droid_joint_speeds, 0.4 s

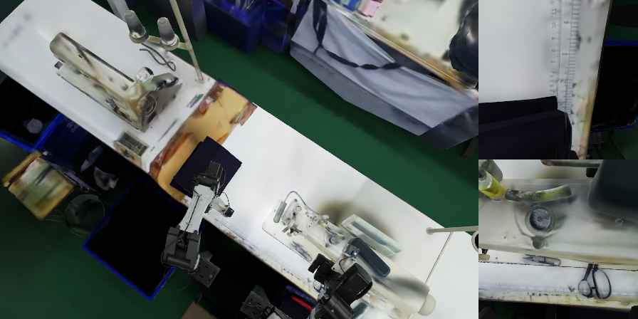R joints -12 77 97 -84 -7 -12, 276 -215 301, 44 3 -90, 4 -100 -2, 94. L joints 18 96 64 -69 -4 106, 224 264 68, -20 1 -98, -98 -3 20, 9. Camera 172 77 1389, 21 13 -97, 55 -84 0

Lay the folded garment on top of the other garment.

[0.00, 0.00, 0.00, 0.00, 0.00, 0.00, 0.00, -0.02, 0.04, -0.05, 0.07, -0.01, -0.02, 1.00]
